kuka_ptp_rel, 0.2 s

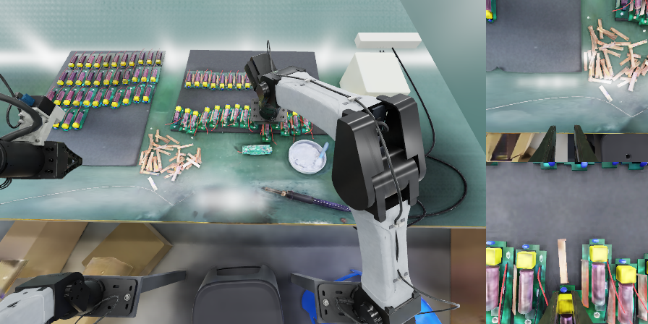R joints 26 136 110 -44 12 26, 499 -107 25, 39 -4 -92, -5 -100 2, 14. L joints 6 67 60 -59 2 6, 265 330 175, 41 0 -91, 0 -100 0, 19. Camera 81 -45 566, 43 2 -90, 2 -100 -1

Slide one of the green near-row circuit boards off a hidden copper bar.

R: PTP_REL {A1 -0.09, A2 0.01, A3 -0.06, A4 0.17, A5 -0.01, A6 -0.04}
R: GRIP(10.2)
L: GRIP(20.0)
